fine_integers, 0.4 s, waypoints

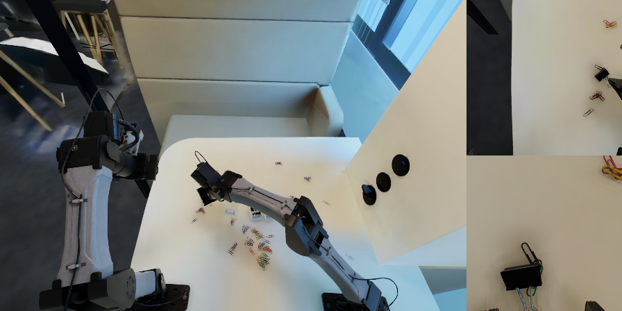R 354 180 65, 43 27 -86, 55 -83 1, 53. L 276 357 316, 47 0 -88, 2 -100 1, 92. Camera -87 72 846, 63 2 -78, 5 -100 1
35375,18045,6480,-27766,-8432,-7600,5319,27586,35664,31567,30415,409,7646,9208

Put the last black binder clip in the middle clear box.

34548,19593,5376,-26965,-9917,-7177,5372,27586,35665,31568,30410,410,7671,9220
